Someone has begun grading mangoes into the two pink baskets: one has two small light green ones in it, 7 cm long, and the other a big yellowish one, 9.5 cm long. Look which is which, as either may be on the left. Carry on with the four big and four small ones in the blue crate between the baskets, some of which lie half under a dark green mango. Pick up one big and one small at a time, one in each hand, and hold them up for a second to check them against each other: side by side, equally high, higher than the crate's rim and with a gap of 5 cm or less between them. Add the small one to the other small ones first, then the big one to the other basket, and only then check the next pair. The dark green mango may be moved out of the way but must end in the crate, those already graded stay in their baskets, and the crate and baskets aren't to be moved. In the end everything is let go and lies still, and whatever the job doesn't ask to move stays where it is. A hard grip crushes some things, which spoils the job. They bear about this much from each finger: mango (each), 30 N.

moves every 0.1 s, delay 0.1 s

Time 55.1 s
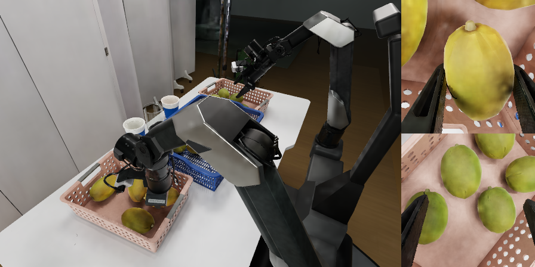C537 R536611472442579517497477597083 L471631344491597522503478598057

R454476440486499505500 L502508503500501500514
R453487439487499504500 L501504503500501500513
R453499437488499503500 L501502503501501501509
R453505438489500503500 L501501502
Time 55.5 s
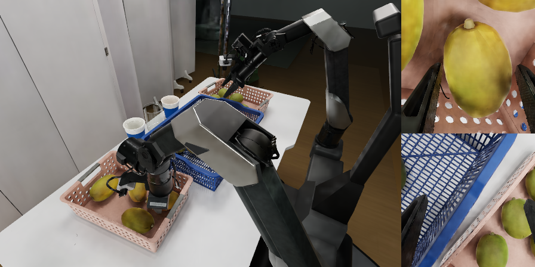C537 R517603447437577501500499600083 L471634344490597523504477597068

R453512437490500503500 L502501501
R453515438490500504500 L501500502
R455517440491500504500 L501500502
R456518442492500503500
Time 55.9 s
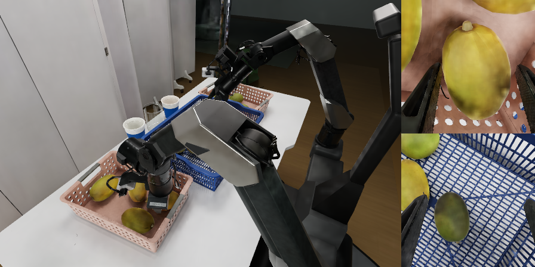C537 R502608427434575492502512599083 L471634344490597523504477597068

R464515452494500503500
R471512462495500502500
R482507476497500501500
R488502486498500502500
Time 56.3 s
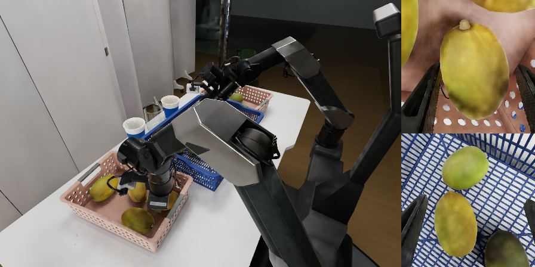C537 R489614410432572487502520598083 L472634345491597523504477597068

R495500494
R497498498
R498496498
R499498499
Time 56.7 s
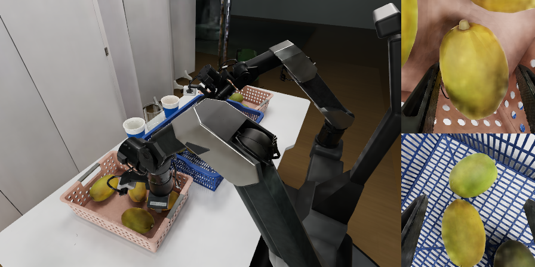C537 R487614408432572486502521598083 L472634345491597523504477597068

R499498499
R500498499
hold
R496505498
R493510496
R486524493501498500500
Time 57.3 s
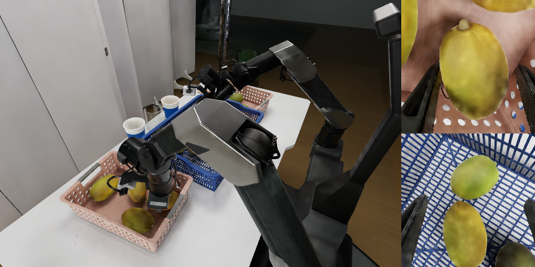C537 R487615407431571486502521598083 L472634345491597523504477597068

R481534491502497500500
R481538492502497499500
R483537493
R486527495
